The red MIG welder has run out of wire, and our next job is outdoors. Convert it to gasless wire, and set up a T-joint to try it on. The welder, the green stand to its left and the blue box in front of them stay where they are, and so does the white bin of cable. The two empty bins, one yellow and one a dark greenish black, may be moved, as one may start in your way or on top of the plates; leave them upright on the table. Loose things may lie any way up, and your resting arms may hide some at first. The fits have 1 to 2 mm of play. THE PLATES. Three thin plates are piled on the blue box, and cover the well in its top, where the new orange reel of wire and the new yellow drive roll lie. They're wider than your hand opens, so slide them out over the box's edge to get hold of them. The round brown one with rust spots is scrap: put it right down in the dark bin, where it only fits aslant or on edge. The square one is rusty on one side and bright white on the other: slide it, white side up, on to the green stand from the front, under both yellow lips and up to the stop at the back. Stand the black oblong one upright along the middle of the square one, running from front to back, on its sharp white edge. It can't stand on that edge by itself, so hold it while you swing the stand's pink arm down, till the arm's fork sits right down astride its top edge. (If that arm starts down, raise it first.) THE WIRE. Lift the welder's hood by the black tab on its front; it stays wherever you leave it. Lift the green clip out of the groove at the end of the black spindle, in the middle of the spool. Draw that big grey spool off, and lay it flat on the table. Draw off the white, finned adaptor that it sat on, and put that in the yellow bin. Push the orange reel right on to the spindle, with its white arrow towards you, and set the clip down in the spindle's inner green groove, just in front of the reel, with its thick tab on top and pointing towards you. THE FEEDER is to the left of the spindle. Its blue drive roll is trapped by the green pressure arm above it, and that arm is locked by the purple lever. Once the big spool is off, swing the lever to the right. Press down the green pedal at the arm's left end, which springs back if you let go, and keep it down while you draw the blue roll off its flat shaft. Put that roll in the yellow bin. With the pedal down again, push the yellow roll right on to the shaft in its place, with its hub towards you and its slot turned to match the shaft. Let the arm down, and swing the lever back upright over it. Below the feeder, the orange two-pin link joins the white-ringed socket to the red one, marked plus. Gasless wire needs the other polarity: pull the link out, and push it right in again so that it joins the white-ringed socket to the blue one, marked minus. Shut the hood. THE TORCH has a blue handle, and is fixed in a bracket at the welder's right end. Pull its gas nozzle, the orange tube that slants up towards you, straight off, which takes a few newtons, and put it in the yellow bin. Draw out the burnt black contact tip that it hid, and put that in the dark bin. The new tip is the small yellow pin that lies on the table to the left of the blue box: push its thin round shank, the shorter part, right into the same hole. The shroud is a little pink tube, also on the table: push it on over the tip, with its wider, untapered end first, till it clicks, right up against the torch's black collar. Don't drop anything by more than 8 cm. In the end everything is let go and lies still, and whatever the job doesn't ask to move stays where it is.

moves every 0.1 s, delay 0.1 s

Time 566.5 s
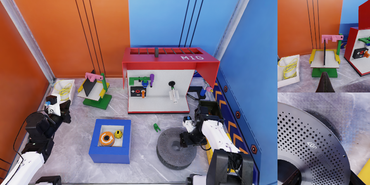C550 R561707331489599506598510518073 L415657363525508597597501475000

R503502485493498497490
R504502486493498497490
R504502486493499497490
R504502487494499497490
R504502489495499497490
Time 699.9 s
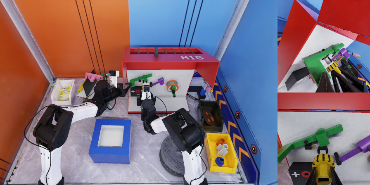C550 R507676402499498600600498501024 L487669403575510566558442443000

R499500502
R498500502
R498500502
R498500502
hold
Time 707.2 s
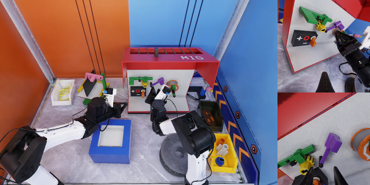C550 R522674400504497600587549498036 L480673372568529567571449451000

R509489488503499515500 L454447504518491501500
R512488488504498517500 L445452501517489504500
R514489488504499517500 L441449499518489505500
R512490488503499516500 L442450496519489505500
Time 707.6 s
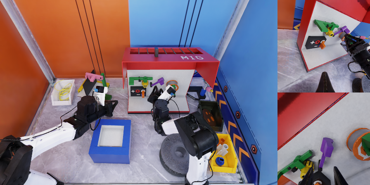C550 R525672399505496600580560498036 L468670372561531573577457454000

R510490488503498515500 L443454494518489506500
R508490487503498514500 L444459492517489507500
R507493488503498512500 L445462489516489508500
R505495489502498509500 L445464487516490509500
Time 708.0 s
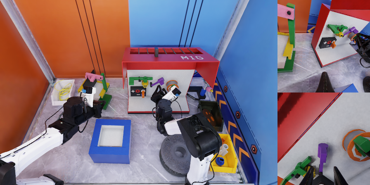C550 R529670399506495600571571499036 L453667369552534578585467458000

R504495489502498508500 L445466485516490509500
R503495489502499505500 L447469484515490510500
R502494489502499504500 L450472482515490511500
R501494489502499502500 L455474482514491510500
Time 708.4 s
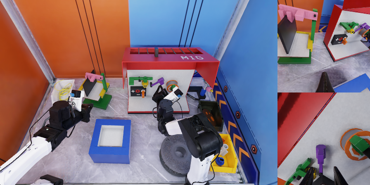C550 R530671399506495600566575499036 L439666363541538583591479464000

R501494489 L465473488514492507500
R501494489 L470474490513493506500
R501494489 L474474492513494505500
R500493492 L474474492514494505500
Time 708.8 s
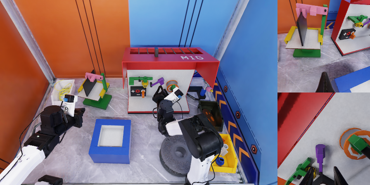C550 R530671398506496600566576499036 L431668358534541584594488468000

R499495495 L476471493515494504500
R498499498 L479470495515494503500
R498502499 L483469498515495502500
R499502500 L484469500515495501500
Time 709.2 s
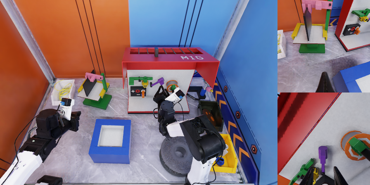C550 R531668396506493600565576501036 L426670354530544585595494470000

L483470500515495501500
L482470499515494501500
L483469499515494501500
L485468500515495501500
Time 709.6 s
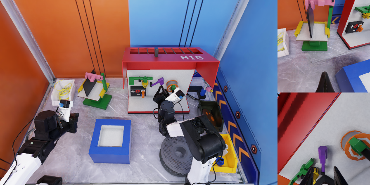C550 R531668396506493600565576501036 L424671353528545585596496471000

L486467502515495500500
L487468503515495500500
L489467504516496499500
L490466505516496499500
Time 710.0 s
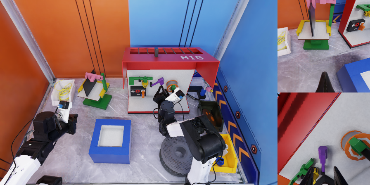C550 R531668396506493600565576501036 L423671351526547585596497472000

L490465505516496499500
L490464505516496499500
L492466505516496499500
L495472506513498499500
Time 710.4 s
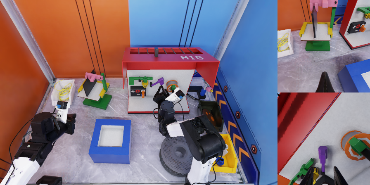C550 R531668396506493600565576501036 L421670351525544586596498473000

L498480507510499499500
L499487506506499499500
L501491504504500499500
L501495502
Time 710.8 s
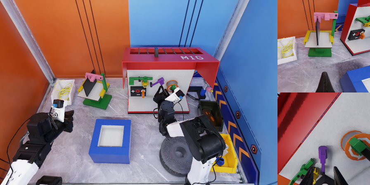C550 R531668396506493600565576501036 L420663352523535591597500475000

L501498501
hold
hold
hold
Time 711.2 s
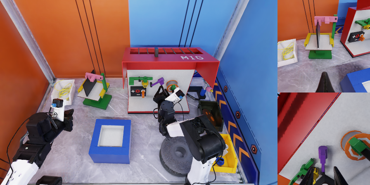C550 R531668396506493600565576501036 L420662353523533591597501475000

hold
R499501508
R499500515
R498500516
R498499519500499501500
R500498518
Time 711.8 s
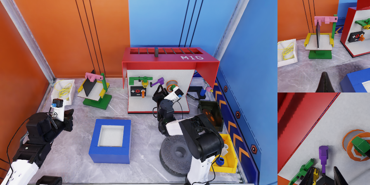C550 R530669398505494600565576501036 L420662353523533591597501475000

R500498518
R500498517
R499499513
R500499512
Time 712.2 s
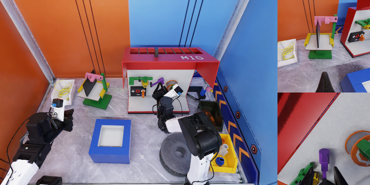C550 R530668402505494600564576502036 L420662353523533591597501475000

R501499513
R501498514
R501498514
R501499511
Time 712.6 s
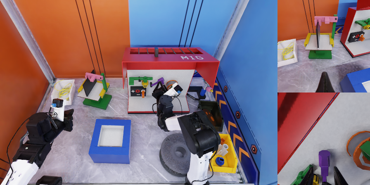C550 R530669404505494600564576502036 L420662353523533591597501475000

R500499508
R501499507
R501499506
R501498506
R501498506
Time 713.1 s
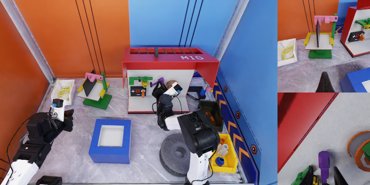C550 R529669405504494600564576502036 L420662353523534591597500475000

R501499505
R501499503
hold
hold
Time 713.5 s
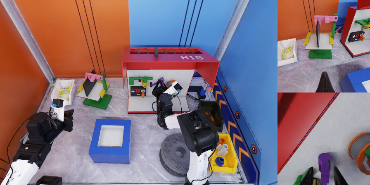C550 R530668407505494600564577502036 L420662353523534591597500475000

hold
R500500500500499500471
R500500500500499500471
R500500500500500500485
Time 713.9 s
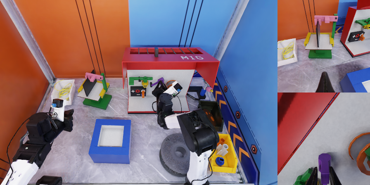C550 R530668407505494600564577501017 L420662353523534591597500475000

hold
hold
hold
R495496500500499495490
R491494499501499490490
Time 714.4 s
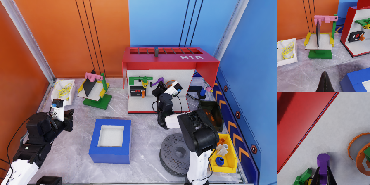C550 R530669407505494600565576501012 L420662353523534591597500475000

R488491499501499482490
R486488499501500476490
R485486499501500471490
R483486499500500469490
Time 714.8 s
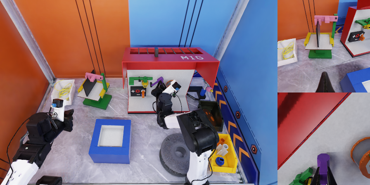C550 R529667407505493600571570502012 L420662353523534591597500475000

R482487499500500468490
R481488499500500468490
R480489499500500468490
R479490499500500468490
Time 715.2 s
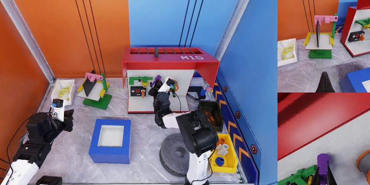C550 R524664407502491600589546502012 L420662353523534591597500475000

R484492499500500476490
R485494499500500478490
R486495499500500480490
R485495499500500480490
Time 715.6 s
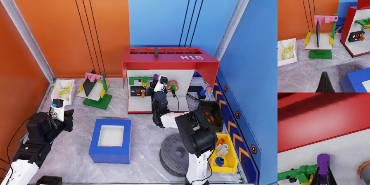C550 R520663407500490600597525502012 L420662353523534591597500475000

R486496499500500480490
R486496499500500480490
R488497499500500484490
R489497499500500486490
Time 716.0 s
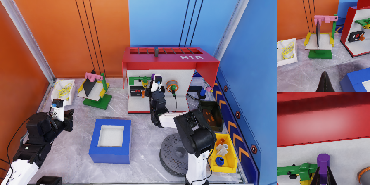C550 R518662407499490600599511502012 L420662353523534591597500475000

R490497499500500488490
R492497499500500491490
R494497499500500493490
R495497499500500495490
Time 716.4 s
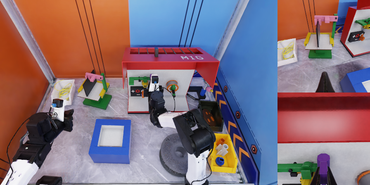C550 R516662407498490600600500502012 L420662353523534591597500475000

R495497499500500496490
R495498499500500497490
R496497499500500497490
R496498499500500497490
R496497499500500497490
R496498499
R496498500
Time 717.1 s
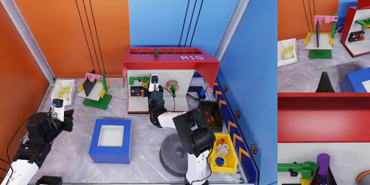C550 R516662407498491600600500502012 L420662353523534591597500475000

R496498500
R496498500
R496497500
R496497499
R496498500500499497525
R496498500500499497525
R497498499500499498520
R503501499
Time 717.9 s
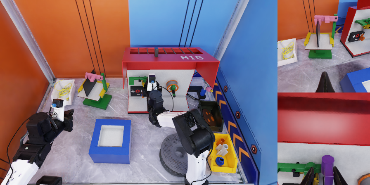C550 R513661407497491600600494503035 L420662353523534591597500475000

R506502499500501504500
R506502499500500504500
R504502498500500504500
R504503488500500503500
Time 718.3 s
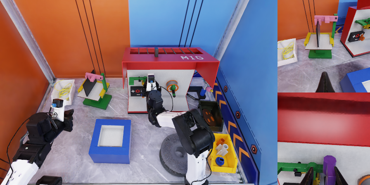C550 R513661407496491600600494503036 L420662353523534591597500475000

R504504478
R503500469
R504489467504501504500
R504476468504501511500
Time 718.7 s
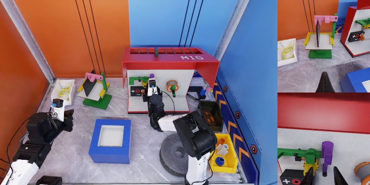C550 R514667401495496600600493505036 L420662353523534591597500475000

R508471472502502517500
R512465477500502523500
R513468479497502525500
R513474480493501526500
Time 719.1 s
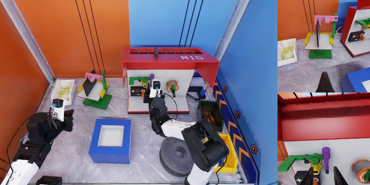C550 R515658393495492600600505506036 L420662353523534591597500475000

R512480479491501527500
R511481478490500527500
R511480478490500527500
R511476477491501527500
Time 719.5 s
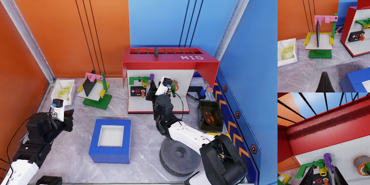C550 R519646385496495600593535506036 L420662353523534591597500475000

R511472476492501527500
R511469475492501527500
R513470474492501527500
R514471474492502527500
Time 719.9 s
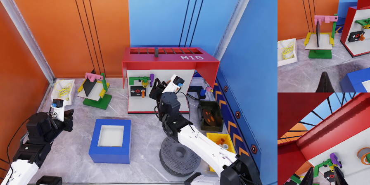C550 R522635377495499600580560504036 L420662353523534591597500475000

R514473474491502527500
R514474475491502527500
R515475476491502526500
R515476477492503526500
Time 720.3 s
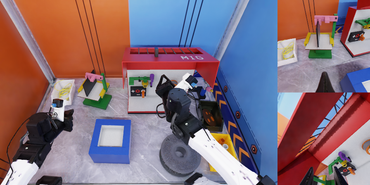C550 R526624370495502600563578502036 L420662353523534591597500475000

R514476479492503526500
R513475484492503526500
R514475488492504526500
R512476494492505526500
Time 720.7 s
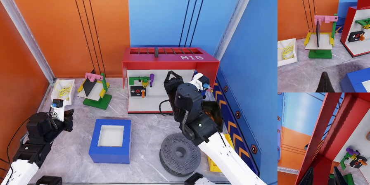C550 R530612362495505600536593497036 L420662353523534591597500475000

R508478499492504525500
R504486509492505522500
R502492515492504519500
R500501522493503513500
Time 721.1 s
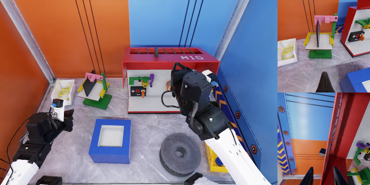C550 R533602362497508600510599492036 L420662353523534591597500475000

R500506526495502509500
R500507520496501505500
R499506517
R499501515
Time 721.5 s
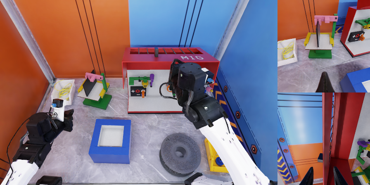C550 R532604369498514599500599486036 L420662353523534591597500475000

R500498515
R500497515
R499495513503501500500
R500492512504501500500
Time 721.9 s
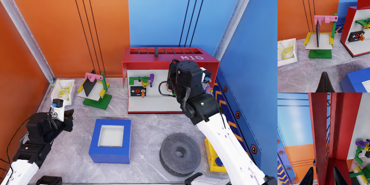C550 R532608372497517598500598483036 L420662353523534591597500475000

R501492512504501500500
R501494513504501500500
R501495512503501500500
R500494509503500499500
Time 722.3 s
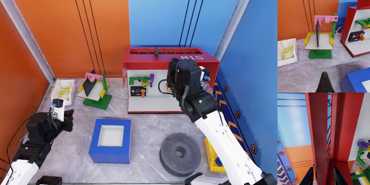C550 R532608375497516599499599484036 L420662353523534591597500475000

R500494506
R500494505
R500494504
R501494504503501499500
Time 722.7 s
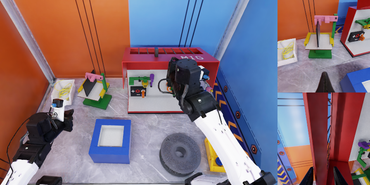C550 R532608376497516599499599484036 L420662353523534591597500475000

R501495504
R501496503
R502497501
R502497500
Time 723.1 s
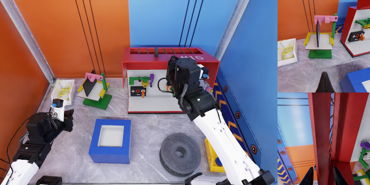C550 R531607377497514599500599486036 L420662353523534591597500475000

R502498500
R501498499
hold
hold
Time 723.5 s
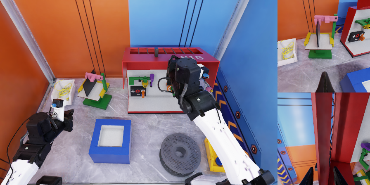C550 R532606377497514599500599486036 L420662353523534591597500475000

hold
hold
hold
hold
